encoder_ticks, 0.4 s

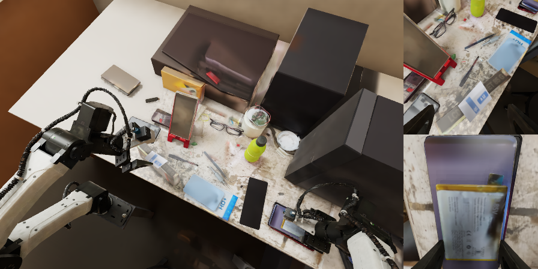R joints -15 85 47 -53 -8 -103, 216 -343 42, 0 14 -99, 100 -4 -1, 63. L joints -1 51 45 -54 34 44, 207 210 180, 40 -57 -72, -82 -57 0, 87. Camera 84 -32 794, 36 17 -92, 42 -91 0
1881,3019,2578,1440,1959,881,63,2035,2627,2558,1432,2439,2550,87

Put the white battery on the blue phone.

1881,3018,2578,1440,1958,881,74,2035,2627,2558,1432,2439,2550,88
